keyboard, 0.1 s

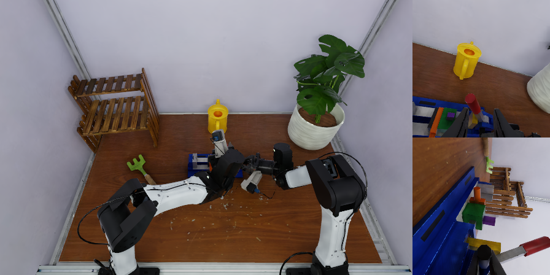R 120 804 505, -92 24 30, -26 -97 0, 13. L 65 681 505, 11 28 95, 95 -32 -1, 30. Camera 882, -1 78 63, 100 1 0

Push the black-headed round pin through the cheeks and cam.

R> a1 s2 q1 x1 L> a1
